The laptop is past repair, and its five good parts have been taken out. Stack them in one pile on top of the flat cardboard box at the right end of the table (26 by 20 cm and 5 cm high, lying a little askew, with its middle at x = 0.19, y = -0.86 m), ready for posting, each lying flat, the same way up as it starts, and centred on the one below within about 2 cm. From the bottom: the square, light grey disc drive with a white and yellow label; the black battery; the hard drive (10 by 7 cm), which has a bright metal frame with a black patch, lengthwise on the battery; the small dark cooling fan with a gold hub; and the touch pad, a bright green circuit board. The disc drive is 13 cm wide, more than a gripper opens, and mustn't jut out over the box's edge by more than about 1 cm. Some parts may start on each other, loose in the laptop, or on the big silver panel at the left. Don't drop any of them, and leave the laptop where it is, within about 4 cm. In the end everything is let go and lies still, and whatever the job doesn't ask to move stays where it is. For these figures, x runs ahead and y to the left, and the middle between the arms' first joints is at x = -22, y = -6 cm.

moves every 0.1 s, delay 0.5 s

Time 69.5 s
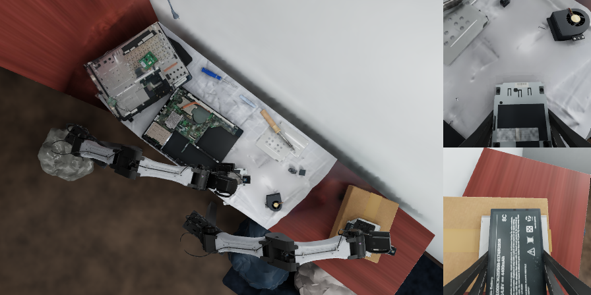C588 R639797176550584479464498407078 L516815236556583500498502400075

R503487500500500496490 L503491498
R503487500500500496490 L503491498
R503492501500501496490 L502497497
R503497501500501497490 L501502497
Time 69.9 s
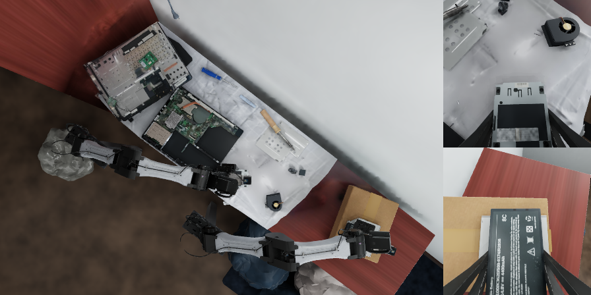C588 R639797176550584479464498407078 L517813235557582498496500400075

R502498501 L500503497
R501500500 L499505497
R501502500 L500502497
R500504500 L501502497
R501500501 L500501497
